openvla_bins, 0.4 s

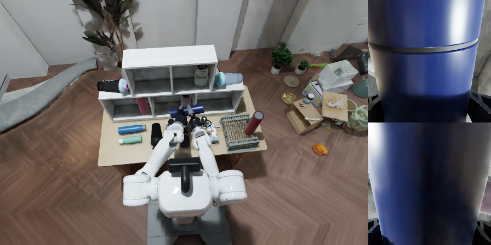R 34 -90 1345, -29 -85 45, 23 39 89, 65. L 6 -80 1355, 25 -64 73, -24 -77 -59, 63. Camera 1361, 0 -50 -87

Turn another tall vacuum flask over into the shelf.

140 161 111 127 132 126 254 96 129 128 126 102 142 70
